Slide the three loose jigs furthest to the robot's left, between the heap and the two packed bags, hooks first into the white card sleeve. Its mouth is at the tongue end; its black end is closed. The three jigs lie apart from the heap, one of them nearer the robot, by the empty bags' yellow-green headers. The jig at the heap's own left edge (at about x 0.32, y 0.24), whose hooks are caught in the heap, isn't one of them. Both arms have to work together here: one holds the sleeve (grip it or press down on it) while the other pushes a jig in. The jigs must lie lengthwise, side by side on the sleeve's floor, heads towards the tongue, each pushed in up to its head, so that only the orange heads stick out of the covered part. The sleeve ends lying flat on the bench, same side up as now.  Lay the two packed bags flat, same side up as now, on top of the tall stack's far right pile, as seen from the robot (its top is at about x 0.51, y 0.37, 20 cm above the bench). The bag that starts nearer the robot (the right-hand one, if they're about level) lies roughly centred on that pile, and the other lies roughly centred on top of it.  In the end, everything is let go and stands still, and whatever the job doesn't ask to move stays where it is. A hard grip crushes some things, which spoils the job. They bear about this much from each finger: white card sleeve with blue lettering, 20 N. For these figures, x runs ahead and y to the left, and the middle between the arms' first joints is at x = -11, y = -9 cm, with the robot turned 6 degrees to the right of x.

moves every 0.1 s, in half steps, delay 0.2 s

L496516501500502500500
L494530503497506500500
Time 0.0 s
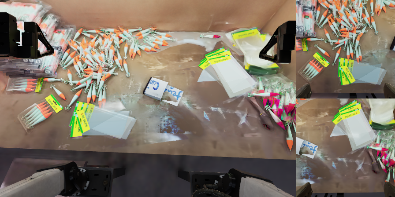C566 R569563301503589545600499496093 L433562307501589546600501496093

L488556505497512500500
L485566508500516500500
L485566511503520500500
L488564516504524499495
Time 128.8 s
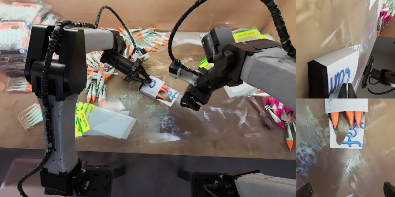C566 R531618306475596515552501585093 L498630327580551468548414483004

L407396484531484510500
L417414484531486507500
L423434478529492506500
L425440477531494504500
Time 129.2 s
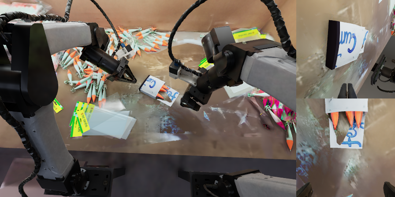C566 R531618306475596515552501585093 L483623323573566479562425478004

L423442478535494503500
L451440485530498497500
L451440485533500497500
L448444485534500499500
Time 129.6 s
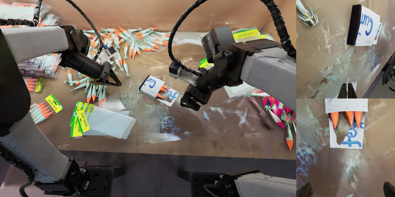C566 R531618306475596515552501585093 L468622319567574490570433474004

L435446476535500500500
L451442485530500497500
L452442487533502497540
L451446482536502497540
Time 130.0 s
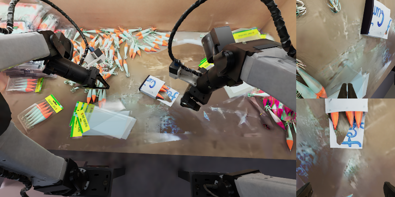C566 R531618306475596515552501585093 L457621316563578500574440470004

L438448473540502499540
L453444484536502497540
L455444487537506499540
L454448485538508497522
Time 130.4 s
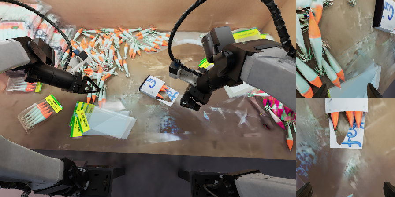C566 R531618306475596515552501585093 L446621313559580511578447466061

L442450478543506499507
L457448482536504497500
L461446487540508499500
L458446487543510499500
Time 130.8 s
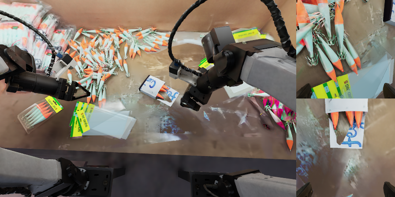C566 R531618306475596515552501585093 L434621310556580520580454461092

L443448482545508499500
L461446487538506497500
L466444490543510496500
L466442490545512496500
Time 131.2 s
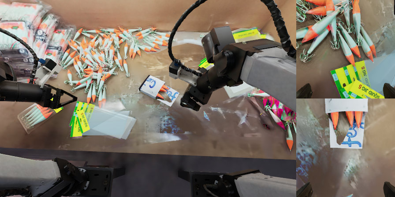C566 R531618306475596515552501585093 L422621307551580530582463457092

L450442486550510495500
L469444493541508492500
L472450499543512491500
L466450501547512492500
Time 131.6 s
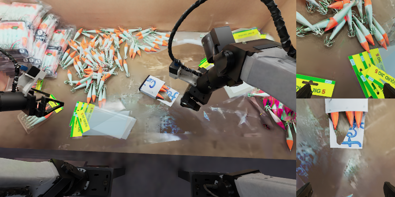C566 R531618306475596515552501585093 L411621303548579539583473452092

L448452499553510492500
L464448503546506494500
L474450507546508494500
L483450511544510495500
